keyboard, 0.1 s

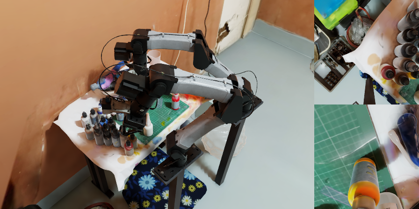R -73 911 951, -1 100 0, -46 0 89, 39. L -105 782 617, -46 89 -1, -1 1 100, 59. Camera 1018, 0 74 67, 100 0 0

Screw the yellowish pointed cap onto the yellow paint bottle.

R> q11
